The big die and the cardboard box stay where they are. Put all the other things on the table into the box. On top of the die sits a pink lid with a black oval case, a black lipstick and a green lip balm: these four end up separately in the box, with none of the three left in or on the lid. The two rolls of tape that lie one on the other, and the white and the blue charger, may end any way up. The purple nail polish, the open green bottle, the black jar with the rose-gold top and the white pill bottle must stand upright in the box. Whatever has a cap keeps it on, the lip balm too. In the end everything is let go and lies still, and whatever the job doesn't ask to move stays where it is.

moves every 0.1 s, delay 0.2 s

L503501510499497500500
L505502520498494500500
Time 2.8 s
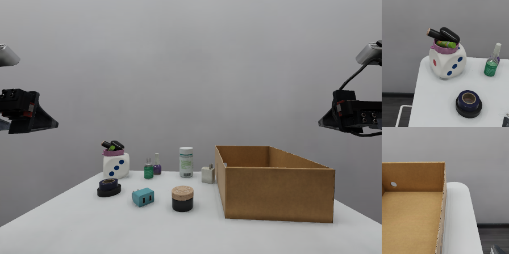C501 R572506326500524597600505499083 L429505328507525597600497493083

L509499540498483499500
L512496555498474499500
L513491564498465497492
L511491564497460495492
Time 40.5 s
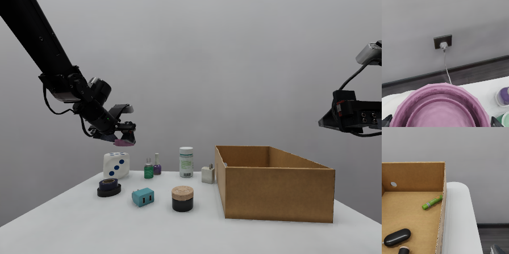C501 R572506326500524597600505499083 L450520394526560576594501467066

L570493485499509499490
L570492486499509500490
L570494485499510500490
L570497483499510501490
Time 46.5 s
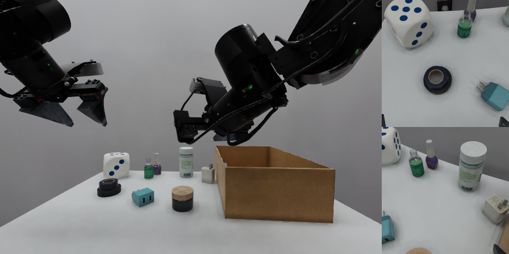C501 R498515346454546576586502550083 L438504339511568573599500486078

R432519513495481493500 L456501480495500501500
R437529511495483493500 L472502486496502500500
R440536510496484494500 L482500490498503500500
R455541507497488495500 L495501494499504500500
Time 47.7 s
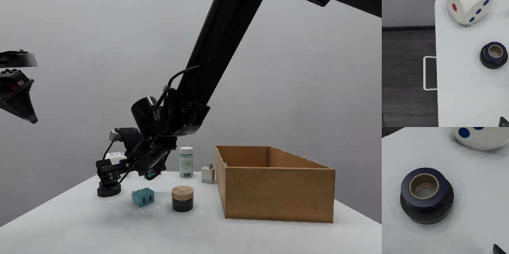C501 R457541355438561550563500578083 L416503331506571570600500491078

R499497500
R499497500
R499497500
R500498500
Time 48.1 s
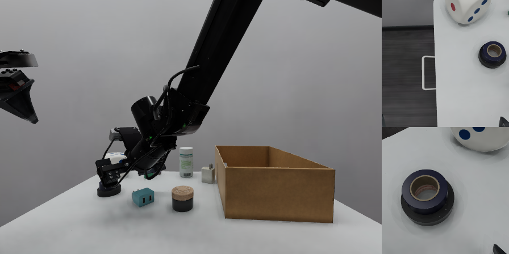C501 R457540355438561549562500578083 L416503331507571570600500490078

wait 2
R493501503
R485504505
R479513509500499500500
R479523510
R483524510
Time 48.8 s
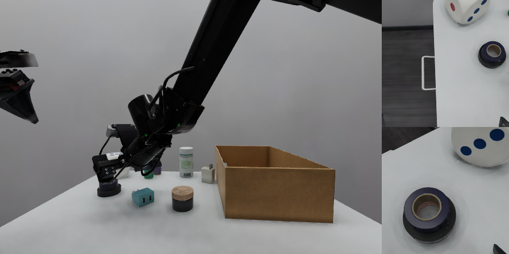C501 R452540358436558550561500579083 L416503331507571570600500490078

R486520509
R489517507
R491516505
R494513504
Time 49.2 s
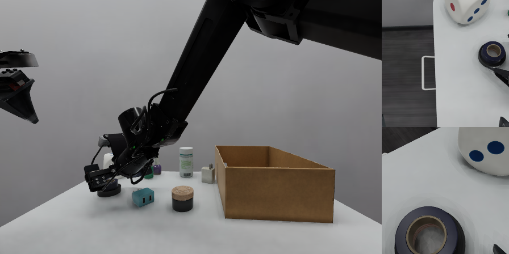C501 R445546363436559550561500579083 L417503331507571570600500490078

R496511502
R498508500500500499460
R500507499500500499460
R500505499500500499460
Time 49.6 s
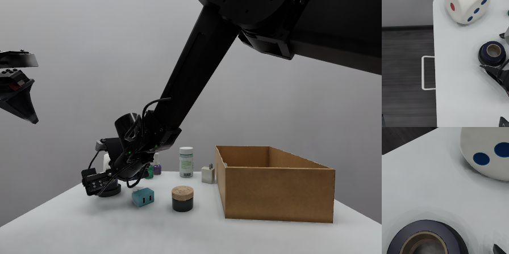C501 R443548364436559550561500579071 L417504331507571570600500490078

R500505499500500499460
R500505499500500499460
R501505499499500499460
R501504498
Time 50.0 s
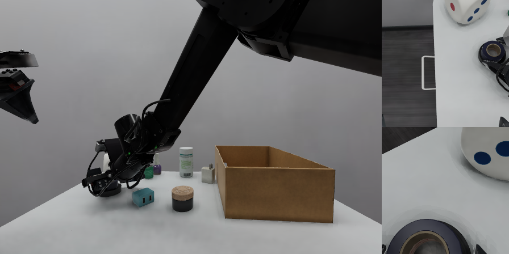C501 R443548364436559550561500579058 L417504331507571570600500490078

R501503498
R502502499
R502500499
R501501498
R502501498
R502501499
R502501498
R502501498
R501501499
R502501499
R501501499
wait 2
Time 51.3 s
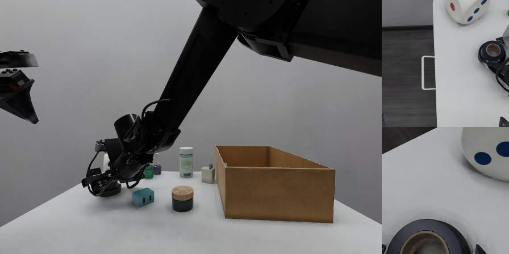C501 R443548364436559549561500579058 L417504331507571570600500490078

hold
R504492500
R507483501
R519465506
R527449513502501503490
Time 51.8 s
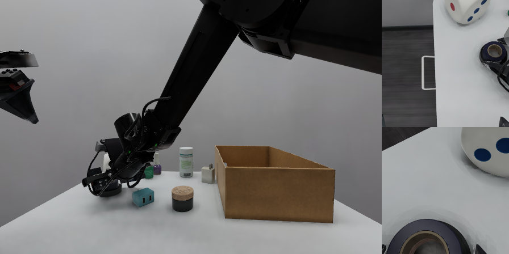C501 R445548363438562548561500579058 L417504331507571570600500490078

R540442522504503504490
R551447527504504504490
R560459526503504503490
R562463525503503502490
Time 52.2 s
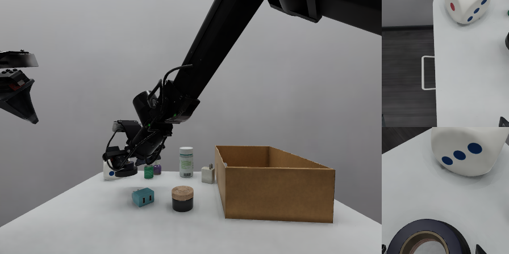C501 R461532367440563549564500577058 L417504331507571570600500490078

R562463526504503503490
R561463525504503503490
R561463525504503503490
R561464525503503502490
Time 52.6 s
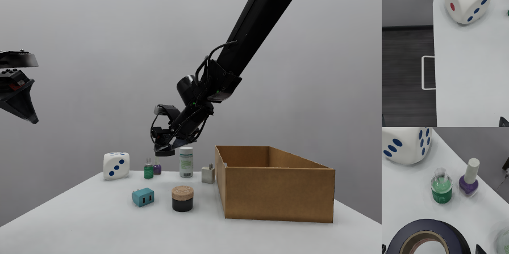C501 R487522376443563553569501573058 L417504331507571570600500490078

R562464524503503502490
R562465524504503502490
R562471523504502502490
R561477524504501501490
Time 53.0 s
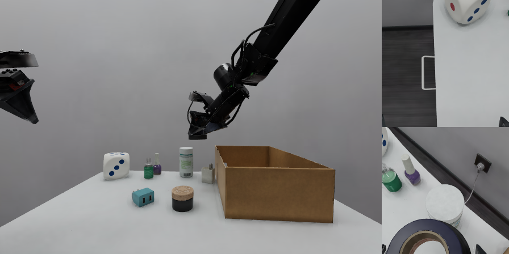C501 R512511384446562557574501568058 L417504331507571570600500490078

R547495520504500501490
R535510517504500501490
R515536511504499502490
R504556508504499502490
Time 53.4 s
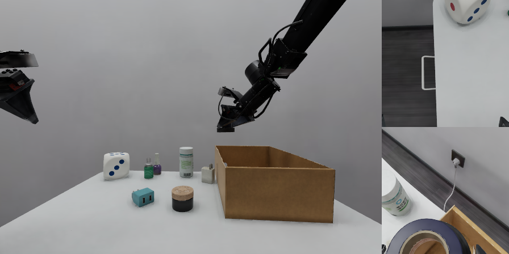C501 R533511391449562559576501565058 L417504331507571570600500490078

R498561507505499502490
R497555509506499502490
R497539511507499502490
R497529510506499502490
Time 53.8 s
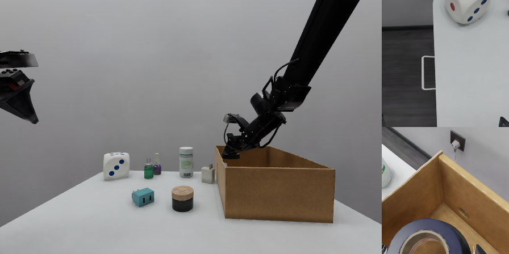C501 R535537390449564557576503564058 L417504331507571570600500490078

R498517509506499502490
R498513508506499502490
R498507508506499502490
R499507506504499501490
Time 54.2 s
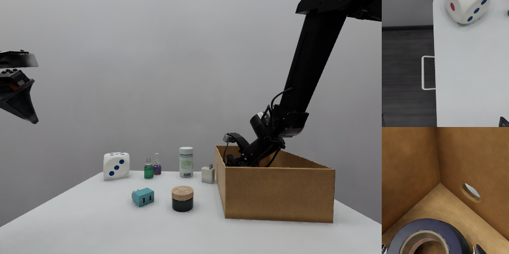C501 R534548391448562559576502565058 L417504331507571570600500490078

R500506503502500500514
R501506501500500500514
R501506500500501500512
R500499503
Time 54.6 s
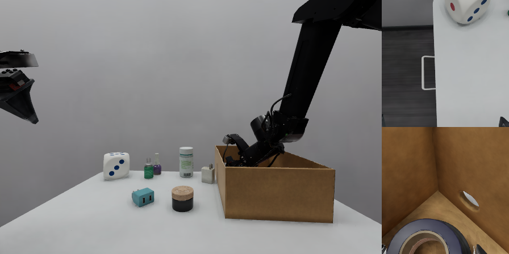C501 R534550391447561559576501565069 L417504331507571570600500490078

R500496505503500500500
R500495506503500500500
R500496505
R500498503
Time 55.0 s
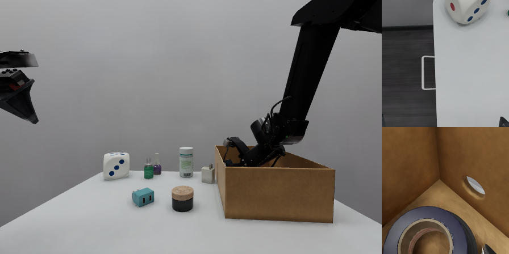C501 R534550391448561559576501565071 L417504331507571570600500490078

hold
hold
hold
R501489502
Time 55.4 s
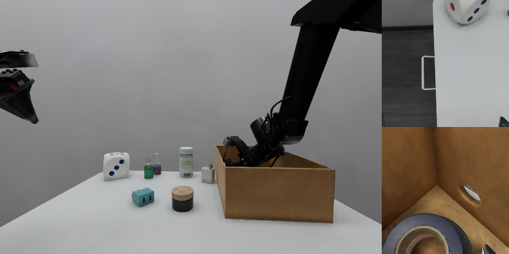C501 R534550392448560560576501565071 L417504331507571570600500490078

R502477503501501500500
R502456502
R501441501
R499432497499500498500
R497430493496500497500
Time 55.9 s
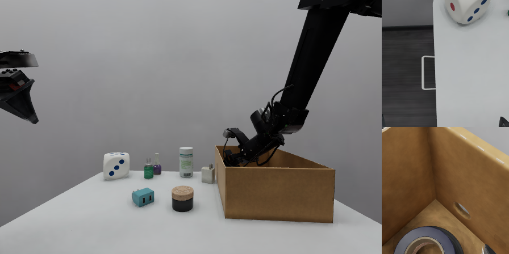C501 R534536393448559562576499565071 L417504331507571570600500490078

R485442482493500496500
R475456472492499495500
R461481459490499494500
R454495453490500494500
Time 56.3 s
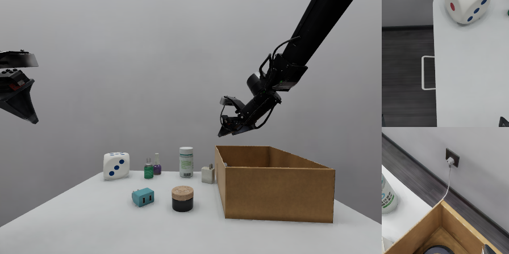C501 R529512389450564559576498565071 L417504331507571570600500490078

R449511449490501494500
R450520449489502493500
R451526451489502493500
R452529453490502493500
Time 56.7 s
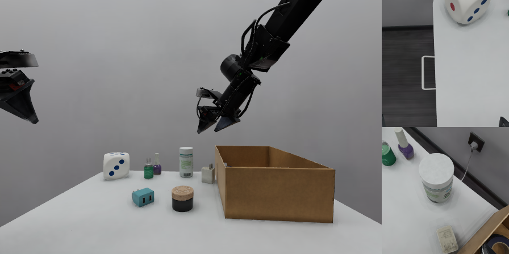C501 R509514371455574550574499567071 L417504331507571570600500490078

R453533453491502493496
R454533453491502493500
R458527460493502495500
R464522466495502496500
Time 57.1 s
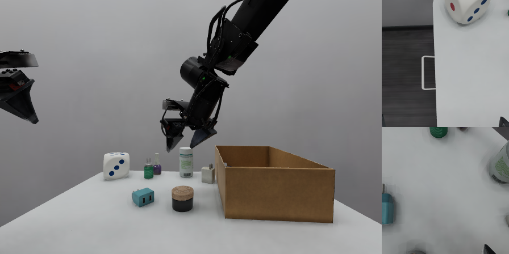C501 R489525353462583541573500568068 L417504331507571570600500490078

R477515478497503497500
R486510486498503498500
R495504494
hold
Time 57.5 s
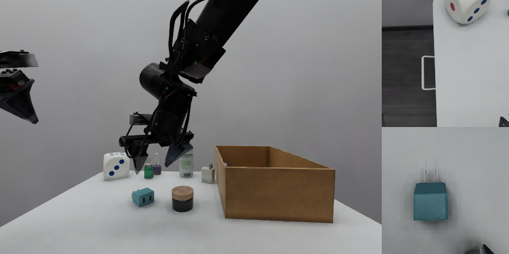C501 R478532343465586537573500568068 L417504331507571570600500490078

hold
hold
R499507503500500499500
R496514506500499500500
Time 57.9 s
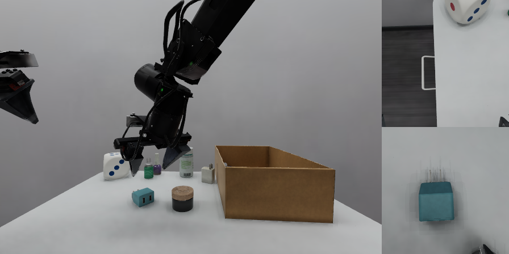C501 R478532342466586538574500567068 L417504331507571570600500490078

R492523510500497500500
R489527512500496500500
R489524512500497501500
R490520510
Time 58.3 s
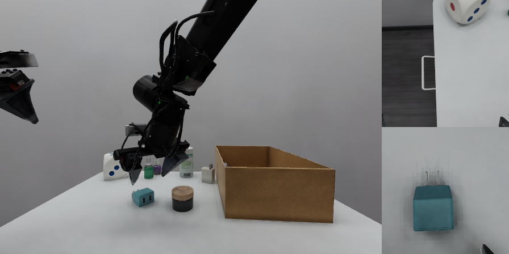C501 R476540346466587537573500568068 L417504331507571570600500490078

R491514508
R492512507
R494509505
R496507504
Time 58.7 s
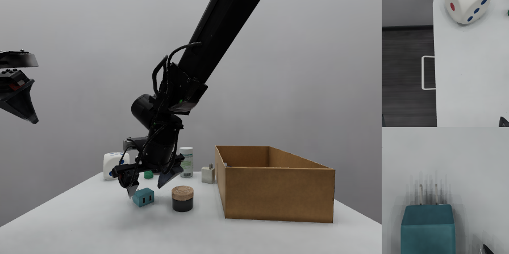C501 R473547348466587536573500569068 L417504331507571570600500490078

R498502502500499500460
R498499501501499500460
R499498500500499500460
R500499499500499500461
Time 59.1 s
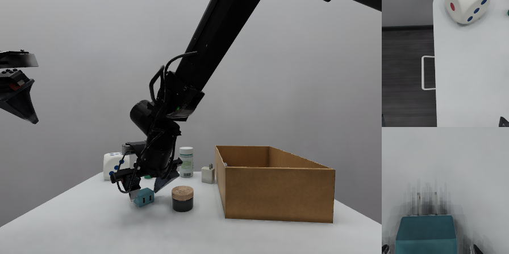C501 R472549349465586537573500569040 L417504331507571570600500490078

R500498499500499500461
R500496499500499500461
R500496499
R500497499
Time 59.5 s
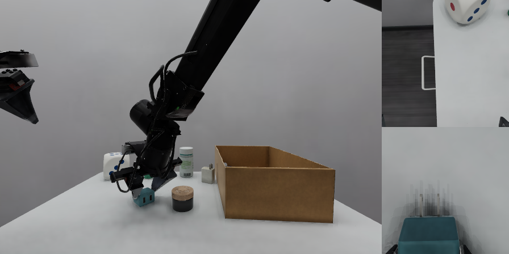C501 R472549349466587536573500569040 L417504331507571570600500490078

R500497499
R500497499
R500497499
R500497499
R500497500
R499497500
R499498501
hold
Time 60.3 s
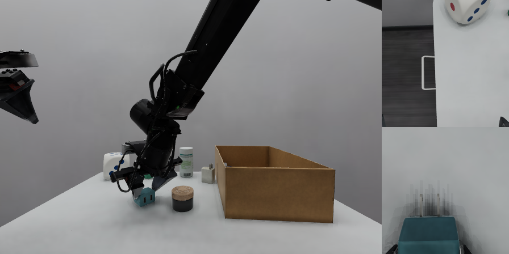C501 R472548349466587536572500569040 L417504331507571570600500490078

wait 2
R503491500
R506482500
R517469499500492500490
R527462498500484500490
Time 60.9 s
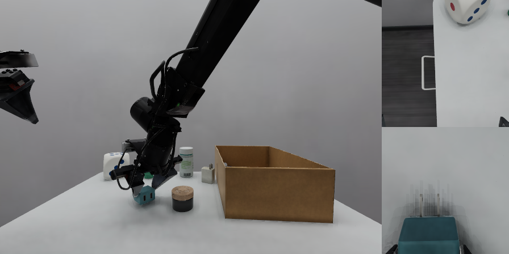C501 R473545349465586536572500569040 L417504331507571570600500490078

R542461496500473499490
R551463495501466499490
R554469491500461498490
R551473489500459498490
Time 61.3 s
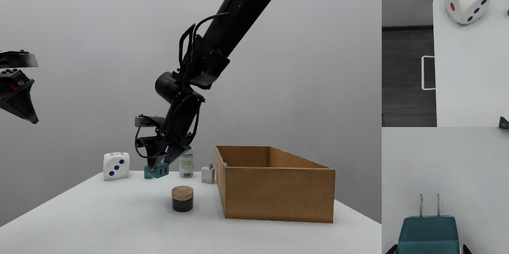C501 R486528349455586526551500586040 L417504331507571570600500490078

R549475486499458499490
R547474486499458500490
R549473486498458500490
R551473485498458500490
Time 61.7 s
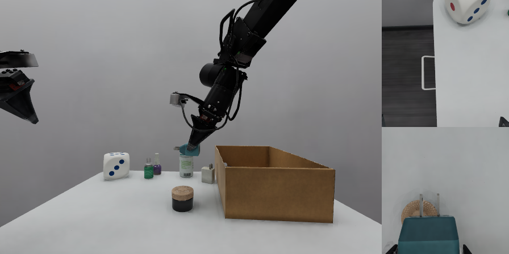C501 R506517349449586503505500600040 L417504331507571570600500490078

R552482482496461500490
R552489482496464500490
R540508484496470500490
R529524486496475500490
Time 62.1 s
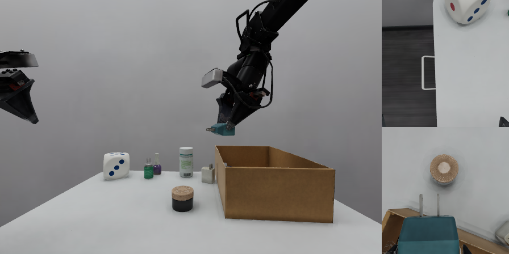C501 R525507347453586481460499592040 L417504331507571570600500490078

R515547490496481500490
R507561493497486500490
R502565496498492500490
R500562498499496500490
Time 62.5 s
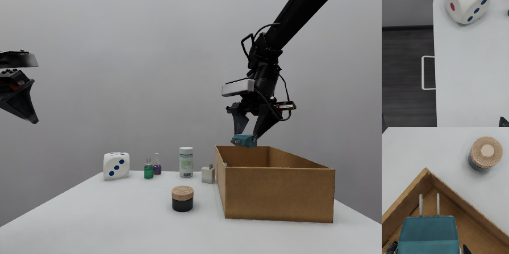C501 R533521344459585468438501579040 L417504331507571570600500490078

R499549499
R499539498
R499528496
R500524495497500500490
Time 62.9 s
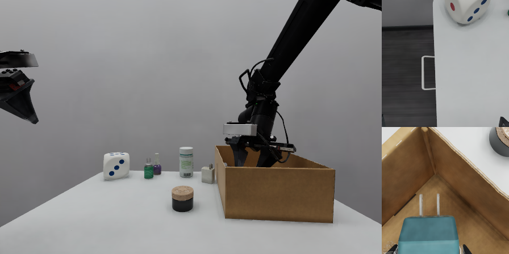C501 R533540345460586468436499577040 L417504331507571570600500490078

R500518494496500500490
R501515493496500500490
R501509493496500500514
R501505493496500500514
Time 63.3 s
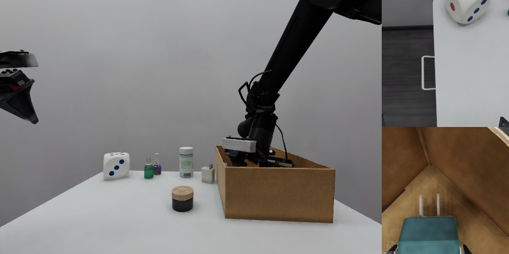C501 R533546345460586468436499576040 L417504331507571570600500490078

R500503493496500500512
R500503493496501500500
R501503493496501500500
R501503493496501500500
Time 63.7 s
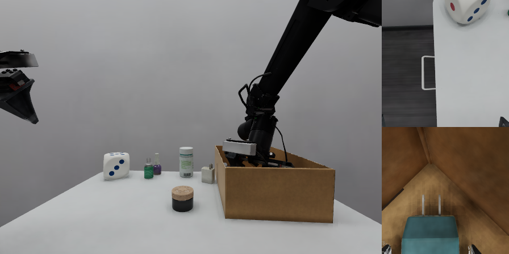C501 R533547345460586468435499576052 L417504331507571570600500490078

R500502493497500500500
R500501495
R500500497
hold
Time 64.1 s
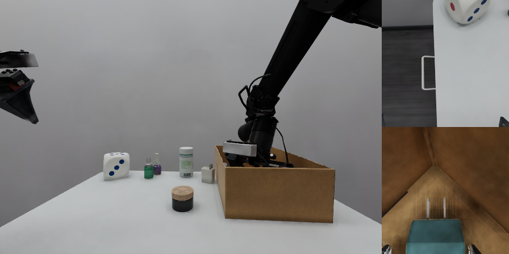C501 R533548344460585466435501576052 L417504331507571570600500490078

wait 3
R501492504502500499500
R502484509504500498500
R500464508505503498500
R497448505504507498500
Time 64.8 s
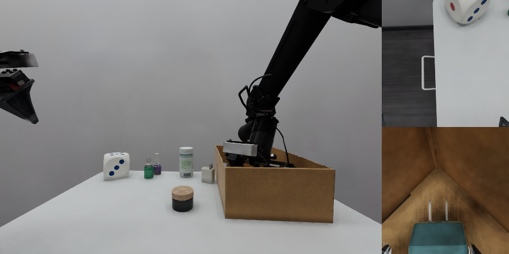C501 R533546344460585466435501576052 L417504331507571570600500490078

R486438500502517497505
R475436498502525496505
R460449497501529496511
R452465497500530496509
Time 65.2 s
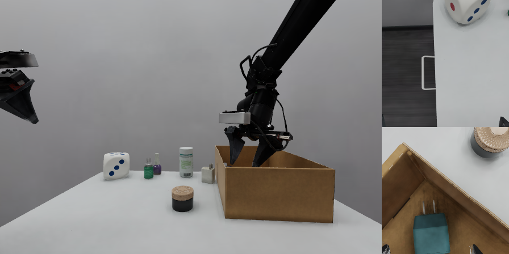C501 R528524345458588477449498586056 L417504331507571570600500490078

R453496499500530496513
R457517502501529496509
R467532506502525496507
R474537509503522497500
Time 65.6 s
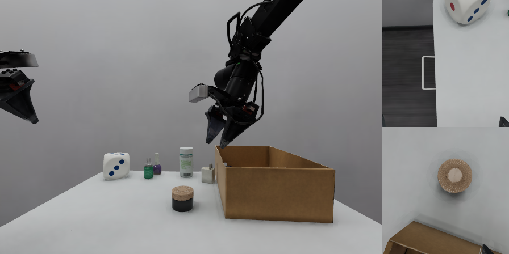C501 R511520342459590490481502598071 L417504331507571570600500490078

R484531509503516498500
R489521510504510499500
R493507509504505501500
R496502507503502501500
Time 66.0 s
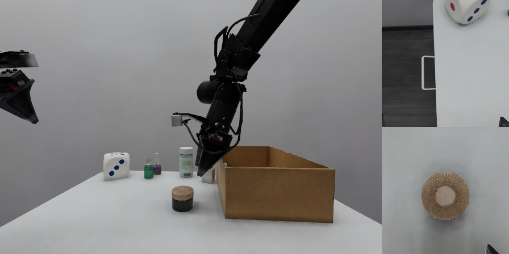C501 R505532342461592498500502600074 L417504331507571570600500490078

R497499506503501500500
R497498506
R498499506
R498499506
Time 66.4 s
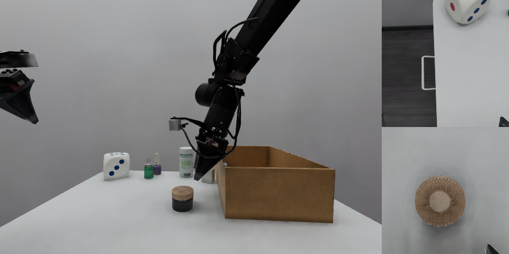C501 R504533342461592499501502600074 L417504331507571570600500490078

R498499505
R498499503
R499499502
hold
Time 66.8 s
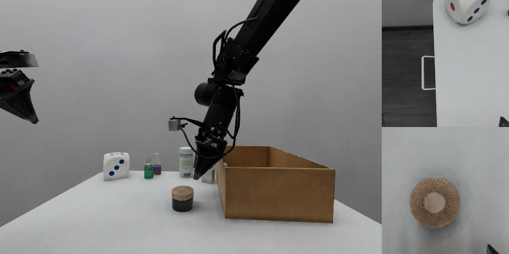C501 R504533343461592501502500600074 L417504331507571570600500490078

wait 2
R496507500
R493514500
R488523500
R487529499499501501500
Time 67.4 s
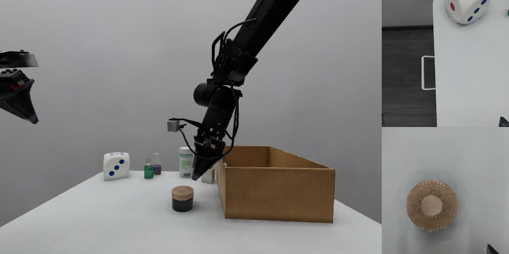C501 R502535344461592502502499600074 L417504331507571570600500490078

R488528499
R489523500
R491517501
R493514500
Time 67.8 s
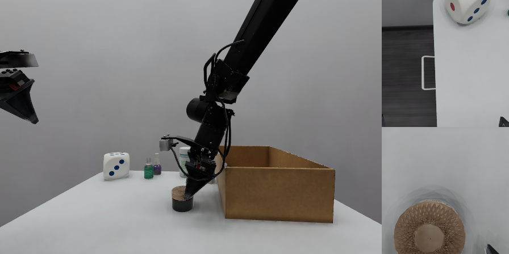C501 R498545344461592501502500600074 L417504331507571570600500490078

R494510501
R495508501
R498504500500500500460
R500500500500500500460
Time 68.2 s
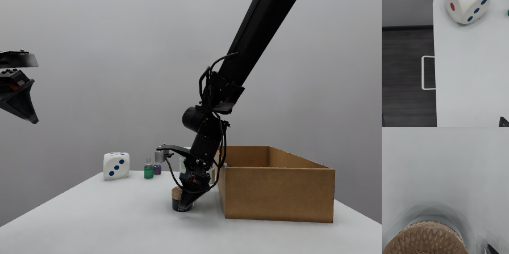C501 R496550344460592501502500600074 L417504331507571570600500490078

R500498500500500500460
R500498500500500500460
R500497500500500500460
R500495499500500500460
